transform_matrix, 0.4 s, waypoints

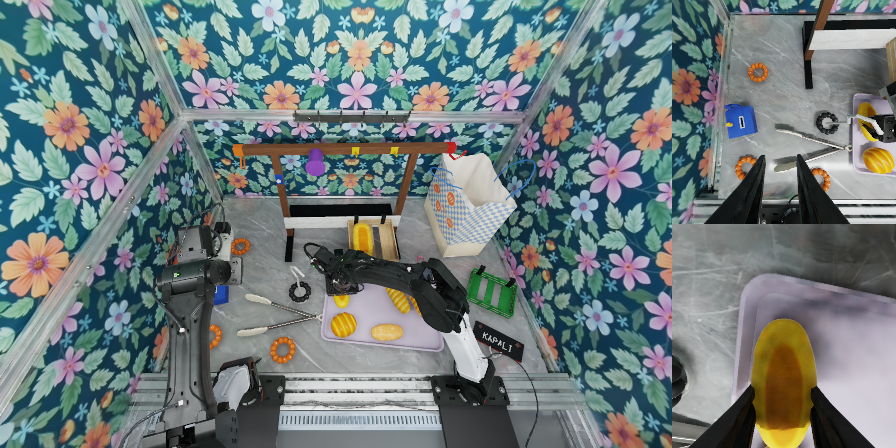R 293 48 29, 24 2 -97, 10 -100 0, 49. L 239 339 257, 56 0 -83, 0 -100 0, 31. Camera -127 72 901, 63 -1 -78, 0 -100 1
right matrix: 0.965 0.096 0.244 0.293 0.093 -0.995 0.025 0.048 0.245 -0.001 -0.969 0.029; gripper: 0.049
left matrix: 0.825 0.003 0.565 0.239 0.002 -1.000 0.003 0.339 0.565 -0.001 -0.825 0.257; gripper: 0.031

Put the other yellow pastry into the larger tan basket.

right matrix: 0.964 0.095 0.249 0.294 0.091 -0.995 0.029 0.048 0.250 -0.005 -0.968 0.040; gripper: 0.046
left matrix: 0.826 0.004 0.564 0.239 0.002 -1.000 0.004 0.339 0.564 -0.003 -0.826 0.257
